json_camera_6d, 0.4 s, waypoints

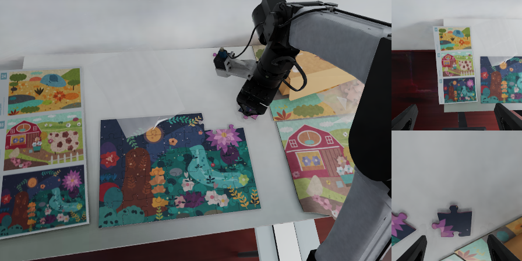R 138 -73 652, -9 39 91, 49 -78 38, 76. L -306 -42 286, -12 -5 99, 99 -9 12, 95. Camera 582, 8 -43 -90
{"right": {"position": [0.138, -0.073, 0.652], "rotation": [-0.866, -0.483, 0.127, 0.492, -0.781, 0.384], "gripper": 0.076}, "left": {"position": [-0.306, -0.042, 0.286], "rotation": [-0.086, -0.994, -0.063, 0.989, -0.092, 0.115], "gripper": 0.095}}

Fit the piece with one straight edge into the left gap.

{"right": {"position": [0.135, -0.062, 0.654], "rotation": [-0.875, -0.462, 0.148, 0.479, -0.774, 0.414], "gripper": 0.076}, "left": {"position": [-0.306, -0.042, 0.286], "rotation": [-0.086, -0.994, -0.064, 0.989, -0.092, 0.115], "gripper": 0.095}}
